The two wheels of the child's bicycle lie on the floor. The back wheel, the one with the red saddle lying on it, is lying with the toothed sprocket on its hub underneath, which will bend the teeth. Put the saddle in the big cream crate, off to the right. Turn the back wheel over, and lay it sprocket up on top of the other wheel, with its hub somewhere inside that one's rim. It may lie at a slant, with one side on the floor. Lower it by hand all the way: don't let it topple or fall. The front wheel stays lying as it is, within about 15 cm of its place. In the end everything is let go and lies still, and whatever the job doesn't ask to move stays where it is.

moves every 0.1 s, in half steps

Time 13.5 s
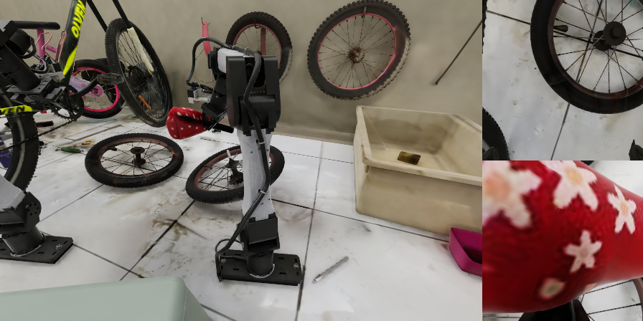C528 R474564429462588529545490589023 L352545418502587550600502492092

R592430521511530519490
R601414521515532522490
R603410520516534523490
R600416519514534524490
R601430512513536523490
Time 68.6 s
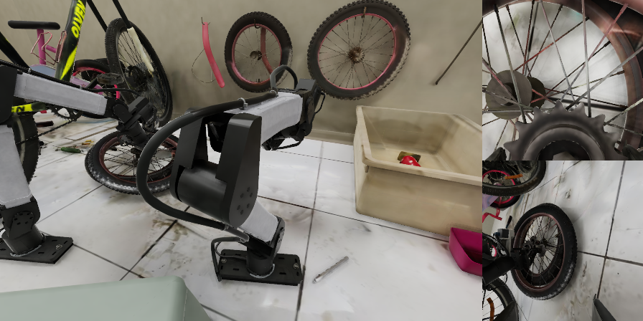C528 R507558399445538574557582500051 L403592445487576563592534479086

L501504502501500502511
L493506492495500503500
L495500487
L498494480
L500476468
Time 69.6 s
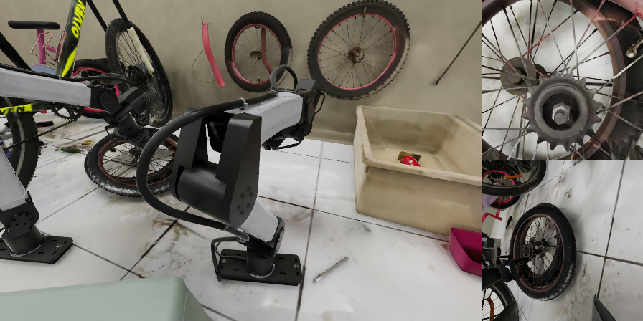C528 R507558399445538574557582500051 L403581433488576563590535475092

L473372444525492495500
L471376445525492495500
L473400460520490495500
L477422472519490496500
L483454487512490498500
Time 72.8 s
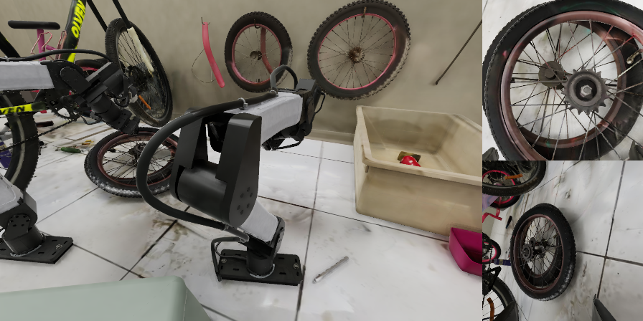C528 R507558399445538574557582500051 L399561424488568572591536481092

L493484495503496498500
L496488498
L496492498
L496494498
L496494498
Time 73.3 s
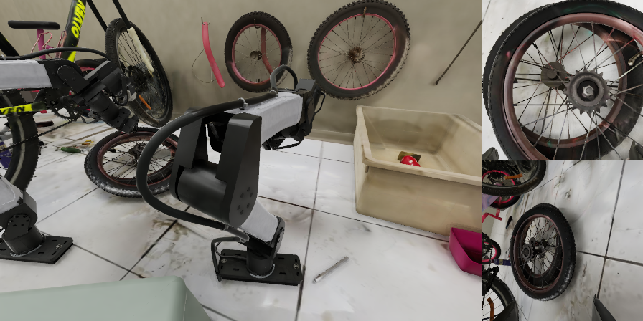C528 R507558399445538574557582500051 L399560424488568573592536482092

L496494498
L496494498
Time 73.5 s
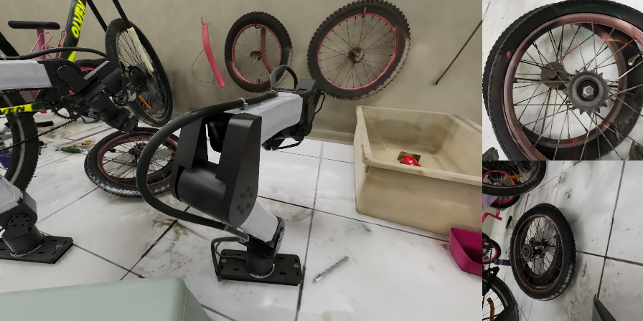C528 R507558399445538574557582500051 L399560424488568573592536482092

done
